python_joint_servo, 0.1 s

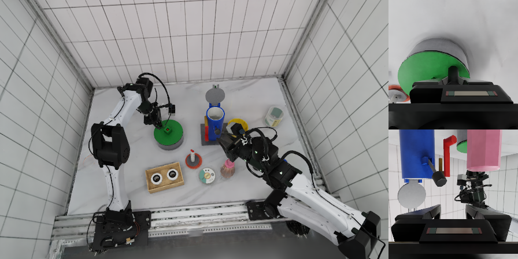R joints 40 42 31 -4 0 -1, 239 -108 243, 74 62 -26, -64 77 0, 41. L joints -13 125 111 -72 16 75, 419 159 101, 0 -29 -96, 100 2 0, 18. Camera -121 13 933, 50 -2 -86, -7 -100 -2
right.servo_j([0.693, 0.730, 0.543, -0.075, 0.002, -0.010])
right.gripper.move(0.041)
left.servo_j([-0.225, 2.180, 1.939, -1.259, 0.282, 1.316])
left.gripper.move(0.018)

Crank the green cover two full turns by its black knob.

left.servo_j([-0.200, 2.031, 1.707, -1.162, 0.266, 1.354])
left.gripper.move(0.014)
